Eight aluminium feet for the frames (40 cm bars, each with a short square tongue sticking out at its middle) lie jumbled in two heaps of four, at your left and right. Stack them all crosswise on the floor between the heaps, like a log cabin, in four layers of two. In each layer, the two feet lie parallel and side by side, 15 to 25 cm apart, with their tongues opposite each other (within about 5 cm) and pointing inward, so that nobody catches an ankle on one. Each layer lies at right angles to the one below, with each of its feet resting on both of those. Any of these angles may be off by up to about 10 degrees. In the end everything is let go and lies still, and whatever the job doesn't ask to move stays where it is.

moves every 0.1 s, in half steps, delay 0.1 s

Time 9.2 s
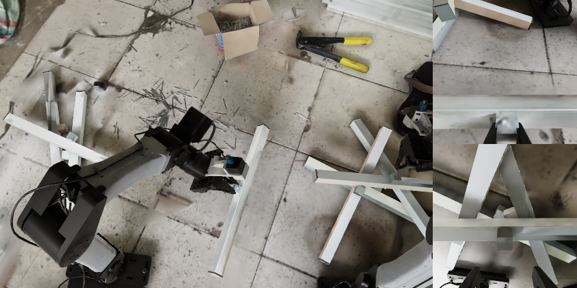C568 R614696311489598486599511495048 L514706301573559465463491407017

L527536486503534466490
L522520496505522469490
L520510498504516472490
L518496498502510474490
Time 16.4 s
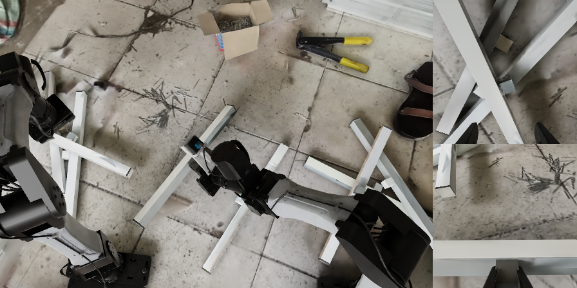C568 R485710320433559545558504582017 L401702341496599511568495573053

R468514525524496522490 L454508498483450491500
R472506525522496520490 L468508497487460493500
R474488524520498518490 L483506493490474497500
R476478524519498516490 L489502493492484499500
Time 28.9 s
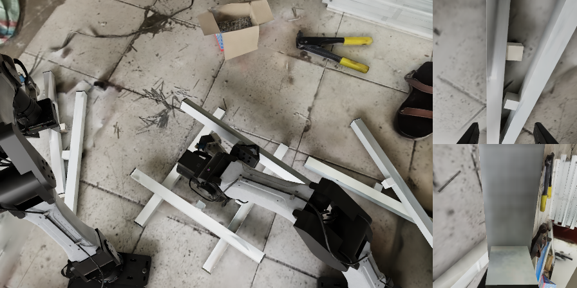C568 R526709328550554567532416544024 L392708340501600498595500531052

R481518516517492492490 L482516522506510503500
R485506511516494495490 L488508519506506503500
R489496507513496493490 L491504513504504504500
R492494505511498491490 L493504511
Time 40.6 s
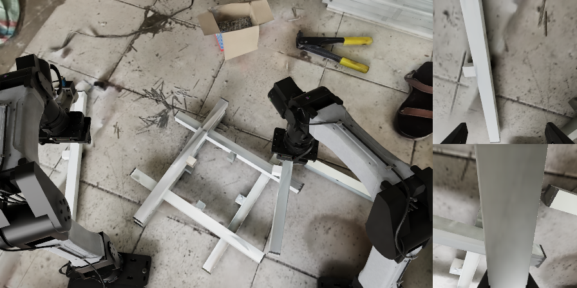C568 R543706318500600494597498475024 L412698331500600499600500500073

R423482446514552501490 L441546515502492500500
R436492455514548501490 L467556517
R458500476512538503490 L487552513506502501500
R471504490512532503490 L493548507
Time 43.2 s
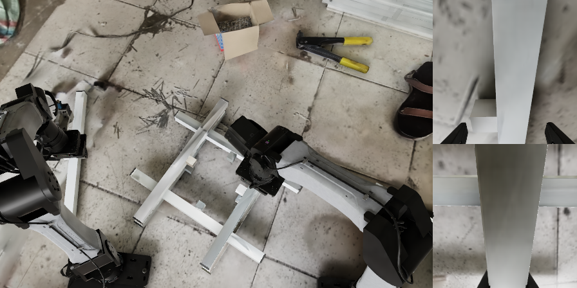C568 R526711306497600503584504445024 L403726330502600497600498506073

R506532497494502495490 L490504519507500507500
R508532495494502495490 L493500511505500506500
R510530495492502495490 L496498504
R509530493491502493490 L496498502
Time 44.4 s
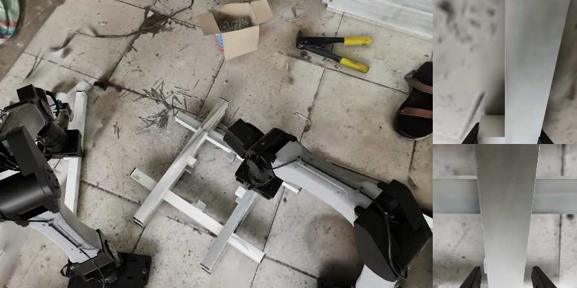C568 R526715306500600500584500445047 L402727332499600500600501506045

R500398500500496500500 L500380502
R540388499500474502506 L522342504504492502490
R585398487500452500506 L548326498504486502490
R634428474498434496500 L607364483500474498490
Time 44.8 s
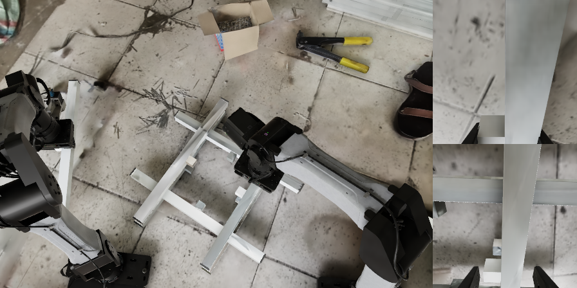C568 R527704308499600502586502450051 L401712335498600502600502507045

R650452471498422496500 L650408473494464495490
R648474469498412496500 L676454467491456493490
R642486474498406496500 L678474470493446493490
R637488478500402498500 L672486473495440494490
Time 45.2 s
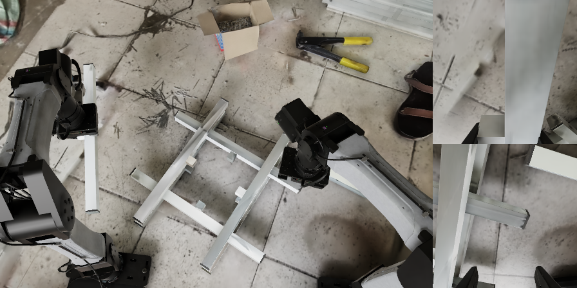C568 R551698305500600500598500478052 L425699335498600502599502516045

R635488480502400500500 L669488479498436496490
R635486480502400502500 L667488483502434496490
R635486480502398502500 L667486485502434496490
R633488480502396500500 L666488494502432496490
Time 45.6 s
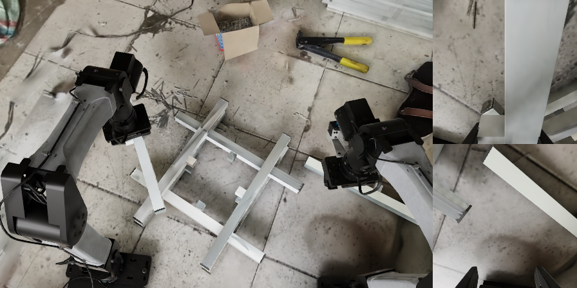C568 R575697303500600499599500517052 L454699332499600500593501536045

R631492479502394500500 L667490500500434496490
R624496477500396500500 L662492498498434498490
R623498479500396500500 L658492494498436498490
R605512483500402502500 L644494491498440498490
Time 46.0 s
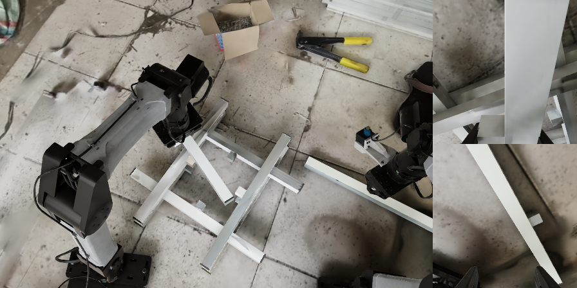C568 R599697301501600499584500554052 L483698332500600501582499558045

R593528490500408502500 L630498489496444500490
R556550499502430502500 L605502487494450501490
R526566504502448502500 L589508488494456503490
R505562506504468502500 L561512485494464503490
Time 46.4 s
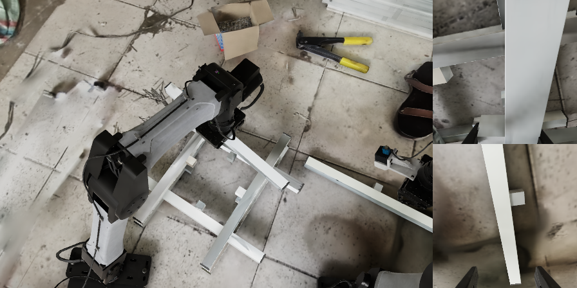C568 R613703298500600497560502580052 L506699332502600502567497574045

R501550512506480501500 L541516486494470503490
R501528514508488499500 L519512486494478503490
R499516514506492499500 L509508491496486502490
R499506510504494502500 L503500494496492502490
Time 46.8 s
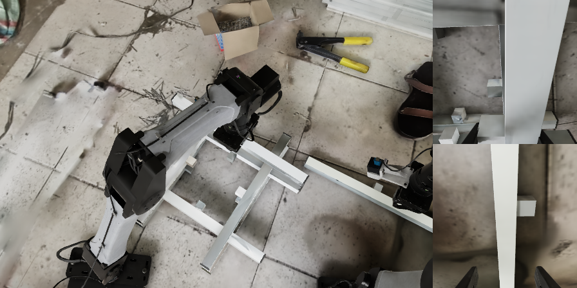C568 R614711298501600497552502586052 L513703331501600501557499582045

R496504504 L503496494
R496502500 L503496494
R494500501 L503496494
R494502499 L501496492
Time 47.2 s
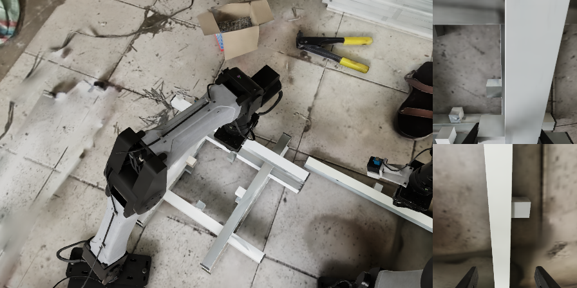C568 R614711299501600499551501586052 L514703331501600501555499584045

R492500499 L501498492
R494500499 L499498492
R494502499 L499498494
R494502499 L500500498
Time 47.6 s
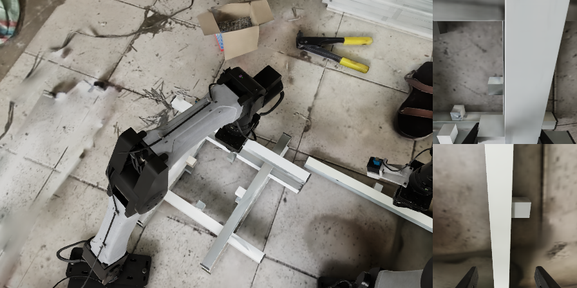C568 R614711299501600499550501587052 L514702331500600500555500584045

R494500499
R496500500
hold
hold
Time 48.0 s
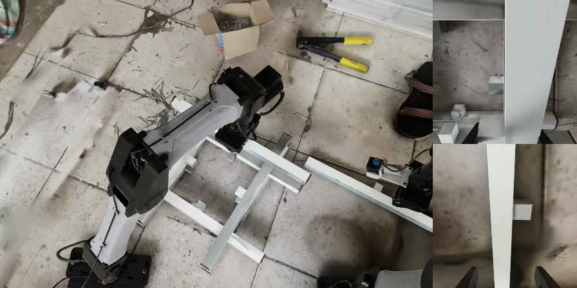C568 R614712299500600499550501587052 L514702330500600499555500584045

hold
hold
R496520496502502500500 L498510502
R492542495504502498500 L498518502502500498490
R492568497506502497500 L498532502
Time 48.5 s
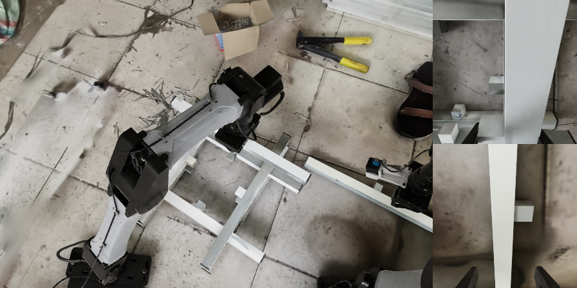C568 R613713298499600498550502587052 L514703330500600499555501584045

R501578510510502495500 L500538504
R506564524512502495500 L505524510503500494490
R511548529514502495500 L507514511505500494490
R506534520508502497500 L505506512505500494490
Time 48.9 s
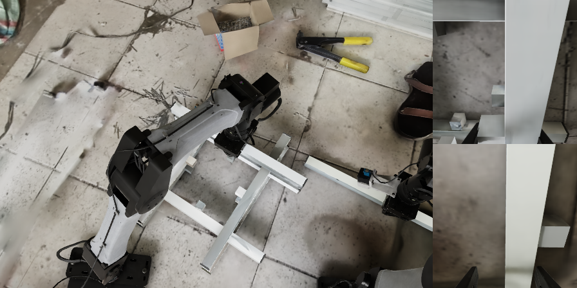C568 R612724296499600498550502587052 L513708330499600498555502584045

R506514518508502495500 L503502508504500496490
R506500522510502495500 L501500506
R505498516508502495500 L501500506
R503498512506502497500 L501500506
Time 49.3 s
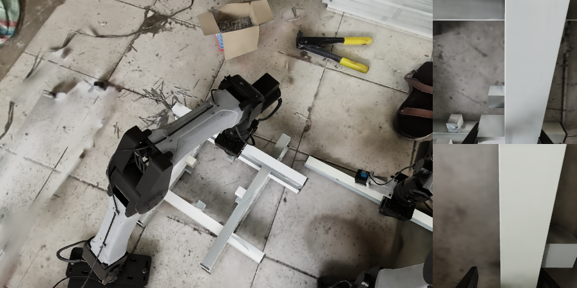C568 R612727297500600500550501587052 L513709330499600499555502584045

R501498508 L501500506
R501498508504502498460 L503500506504500496523
R500498504502502498460 L502500504504500498523
R500498504502502498468 L502500504502502498521
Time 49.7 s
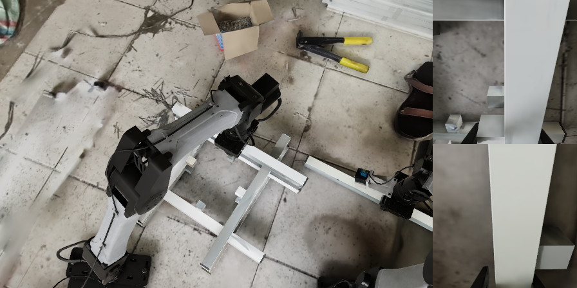C568 R612728298500600501550499587029 L514710330500600499555500584056

R502498502500502498477 L500494502
R502484502500502500477 L498480502
R502472500500500500477 L498468500
R502430500 L498428498
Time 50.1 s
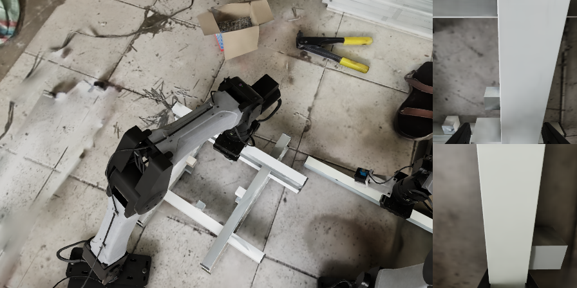C568 R612728298500600501551499586024 L514710330501600500555500584067

R504388504 L496392498
R505348506 L452388500
R497332494 L402408499495500506500
R452350474492500503490 L349444497489500513500
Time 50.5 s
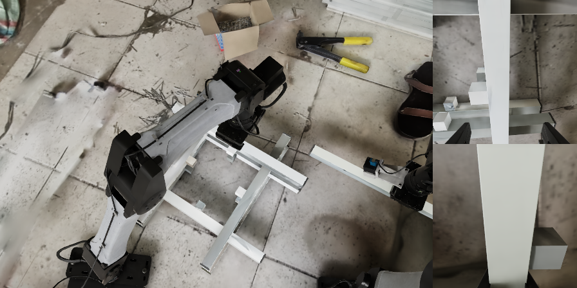C568 R614711301502600505551494586024 L515695333506600504555493583067

R408374462488502505490 L330456505493500511500
R363416452485502507490 L330468507495504506500
R349442451484508505490 L338476510496508504500
R348466455488514503490 L349482513498510504500
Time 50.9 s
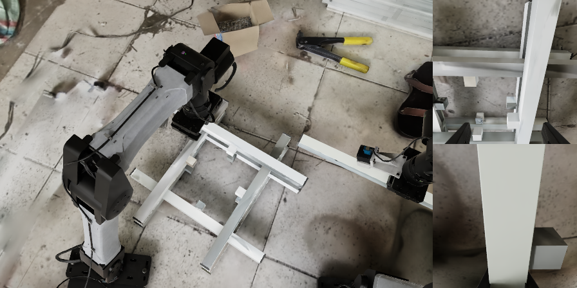C568 R598693300501600505546495589024 L488688336502600501551498586067

R350476465492518501490 L355488513498510504500
R355482472496522500490 L368490511498512502500
R358484478498524500490 L377490513500512502500
R356484486500526500490 L396490509500512502500
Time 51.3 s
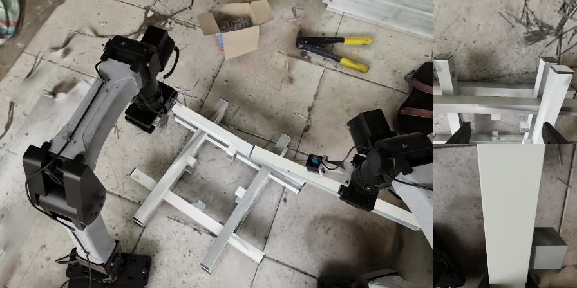C568 R571691294500600500543500590024 L464687339502600501550499586067

R353488493500526500490 L410490506500512502500
R349492495500526500490 L432492502500512502500
R347492495502524500490 L446492499498510502500
R345490497504522502490 L466494497498508502500
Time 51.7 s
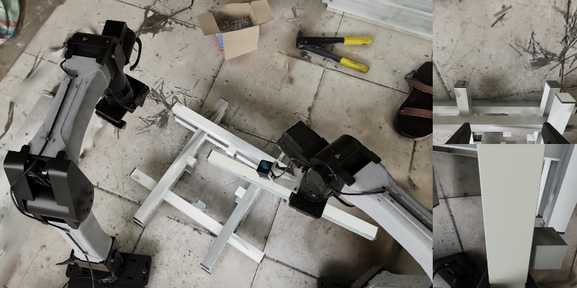C568 R545691290501600499546501589024 L450686342502600501552498585067

R343488500504522502490 L477494494498506502500
R347492499504520502490 L487494493
R351498499504518502490 L491494493
R369510495502516500490 L491494493
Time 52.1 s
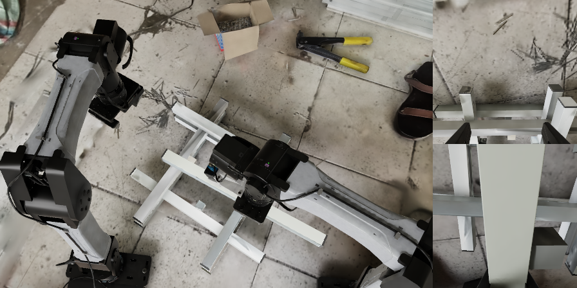C568 R518690288500600500550500587024 L447686342501600501554498584067

R381520496502514500490 L491494493
R409534498502512498490 L492494495
R428542500502510498490 L494494495
R454542504502508500490 L496494498
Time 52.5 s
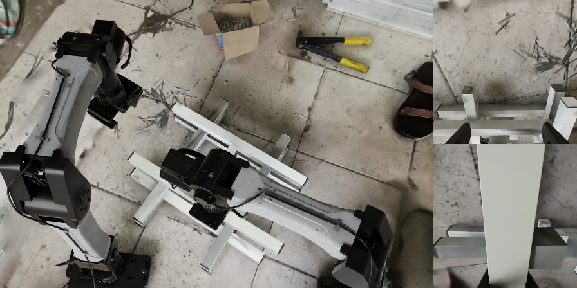C568 R499695286500600499553500585024 L447686341501600500555499584067

R465538511504506504490 L498494500
R475524516505504506490 L498494502
R483520514 L498496504
R489516511 L500496504
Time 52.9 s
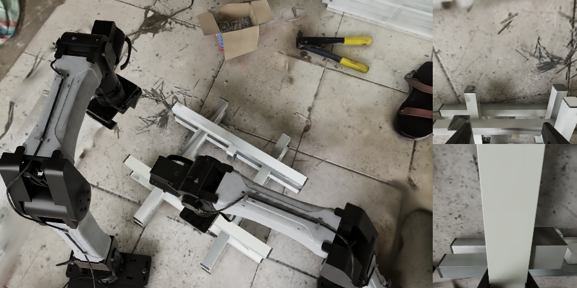C568 R495700286500600500556500583024 L446686341501600500555500584067

R493514509 L500496504
R495514508
R495512506
R497512506
